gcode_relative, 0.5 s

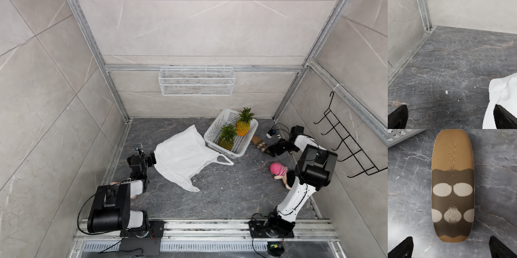R 428 -427 57, 39 27 -88, 53 -85 -3, 84. L 359 360 104, 89 24 -38, 25 -97 -2, 93. Camera -120 68 897, 65 0 -76, 0 -100 1

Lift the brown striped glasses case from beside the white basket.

T1 G91 G1 X11.7 Y7.9 Z-26.1 A0.0 B0.0 C0.2 S84.2
